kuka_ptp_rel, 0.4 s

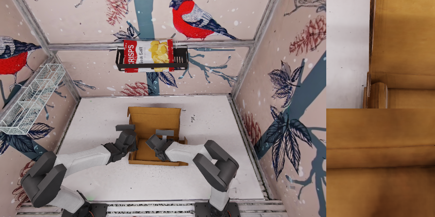R joints 49 102 56 -18 31 47, 285 -68 14, 63 -5 -77, -9 -100 -1, 41. L joints -40 88 45 -1 -24 -29, 318 100 57, 76 -11 -64, -6 -99 10, 8. Camera -127 -76 887, 65 1 -76, 0 -100 -2

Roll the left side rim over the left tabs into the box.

R: GRIP(41.7)
L: PTP_REL {A1 -0.72, A2 -0.33, A3 5.25, A4 -8.65, A5 -1.17, A6 -0.50}
L: GRIP(58.2)
